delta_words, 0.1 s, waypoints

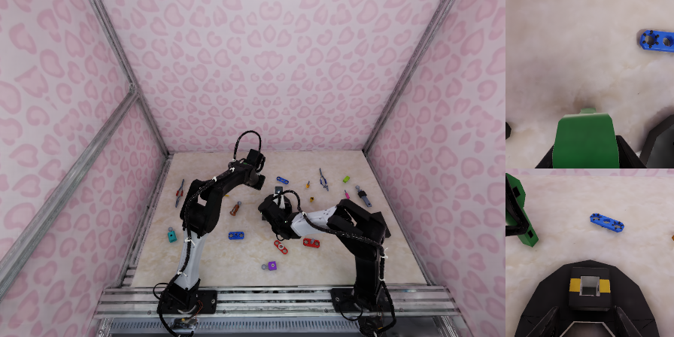R 100 821 503, 6 52 85, 100 -3 -6, 46. L 7 810 611, 21 89 42, 90 0 -44, 44. Camera 872, -1 75 66, 100 1 0

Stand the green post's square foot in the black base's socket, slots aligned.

R right 0 tipaway 0 close 1 L right 4 down 2 away 11 tipaway 2 tipright 1 close 1
